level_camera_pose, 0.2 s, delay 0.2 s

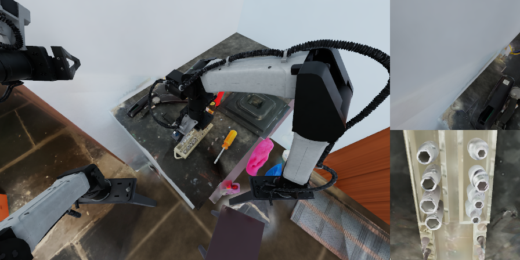R 10 492 292, -1 100 0, -78 0 63, 21. L -352 246 339, 0 54 84, 100 1 -1, 94. Camera 565, 1 87 50, 100 -1 0
R503623323499600500422500563021 L412561335500554584600501499094

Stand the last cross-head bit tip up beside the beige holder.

R501625328500600499421501561022
